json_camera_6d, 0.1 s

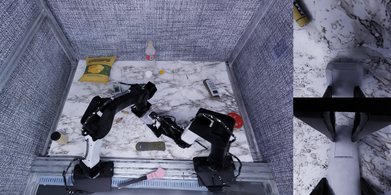R 27 148 920, -65 -21 73, 64 -67 38, 44. L -28 99 931, 1 51 86, 66 -65 38, 26. Camera 882, -3 -51 -86
{"right": {"position": [0.027, 0.148, 0.920], "rotation": [-0.406, -0.713, -0.571, 0.642, -0.667, 0.377], "gripper": 0.044}, "left": {"position": [-0.028, 0.099, 0.931], "rotation": [-0.750, -0.566, 0.343, 0.661, -0.648, 0.378], "gripper": 0.026}}

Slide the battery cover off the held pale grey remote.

{"right": {"position": [0.046, 0.174, 0.936], "rotation": [-0.487, -0.729, -0.481, 0.642, -0.672, 0.369], "gripper": 0.020}, "left": {"position": [-0.085, 0.055, 0.950], "rotation": [-0.779, -0.623, 0.077, 0.597, -0.698, 0.395], "gripper": 0.023}}
